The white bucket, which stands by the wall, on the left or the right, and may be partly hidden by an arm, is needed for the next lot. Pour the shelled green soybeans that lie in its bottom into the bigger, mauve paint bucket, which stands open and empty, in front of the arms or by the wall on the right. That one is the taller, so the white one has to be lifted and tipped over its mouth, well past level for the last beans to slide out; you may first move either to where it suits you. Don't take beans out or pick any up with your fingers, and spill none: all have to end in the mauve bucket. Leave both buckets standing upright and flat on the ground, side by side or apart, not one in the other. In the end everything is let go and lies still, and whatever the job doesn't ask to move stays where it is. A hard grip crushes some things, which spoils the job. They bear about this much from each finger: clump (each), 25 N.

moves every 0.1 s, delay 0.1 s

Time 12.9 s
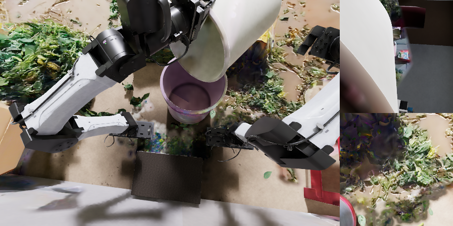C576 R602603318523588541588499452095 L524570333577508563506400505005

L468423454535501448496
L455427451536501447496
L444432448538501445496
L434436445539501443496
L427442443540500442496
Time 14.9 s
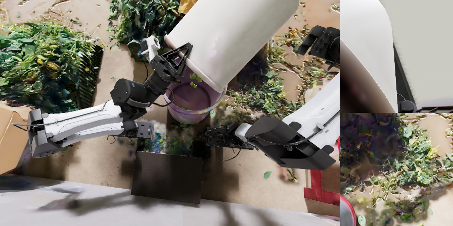C576 R602603318523588541588499452095 L507581313567447551458415467005

L449444467522501467496
L457446472519501472496
L466456479515502479496
L475467486511502486496
L480472499506500494496
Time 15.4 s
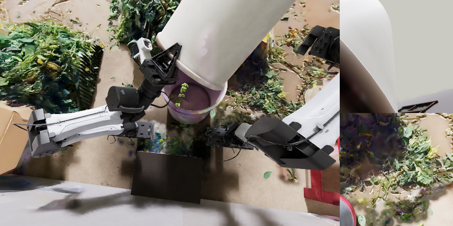C576 R602603318523588541588499452095 L502575312560437549450422461005

L484475509502499500496
L481473521497496506496
L478470527494495509496
L470467530490493512496
L466467531487492514496
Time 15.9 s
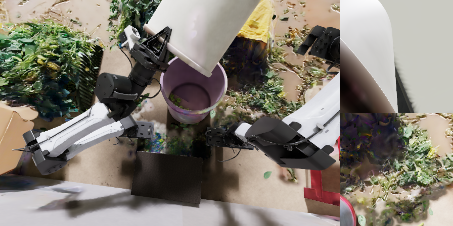C576 R602603318523588541588499452095 L492573328560460570473409470005

L463473528485491516496
L464480526483492517496
L466493524481493518496
L468503525479494518496
L467513524477495518496
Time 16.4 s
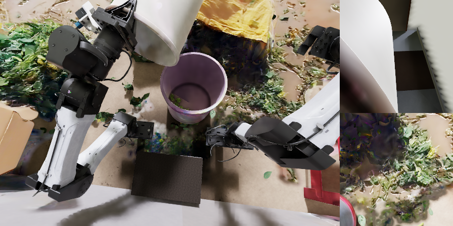C576 R602603318523588541588499452095 L470573342545502589501400502005

L466519525476496518496
L461525525475496517496
L457529527474497517496
L450534524473498516496
L445538525472499515496
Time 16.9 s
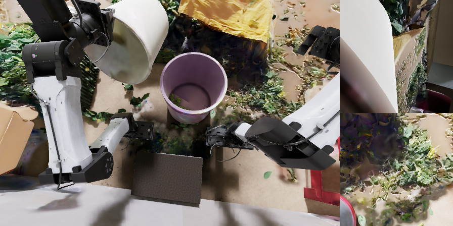C576 R602603318523588541588499452095 L447591351524554581514416552005

L440546521469500513496
L436553517466500511496
L437554510466500509496
L437553504466499508496
L448544500471500506496
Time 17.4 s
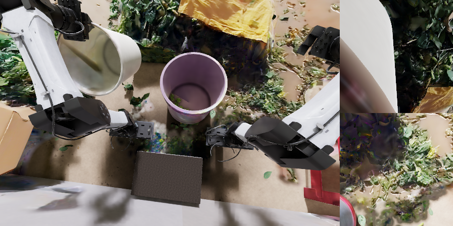C576 R602603318523588541588499452095 L423609356511585552515447583005

L456537497476500504496
L471527498483501502496
L481520499488501500496
L490515500492502499496
L495513500494502498496
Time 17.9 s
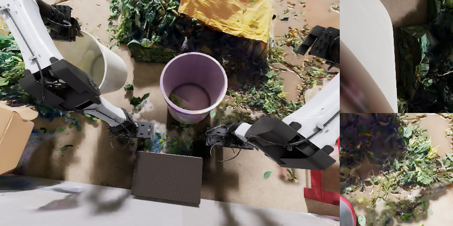C576 R602603318523588541588499452095 L410616356506593536515464592005

L498512499495502498496
L499513500495502498496
L499513500496501498496
L498513500496501498496
L498512500496501498496
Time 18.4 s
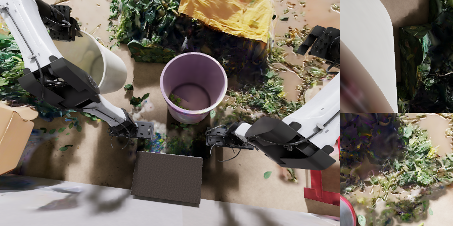C576 R602603318523588541588499452095 L410616356506594535516465592005

L499510500497501498496
L501507499497501499496
L502503498
L502502498
L502502498
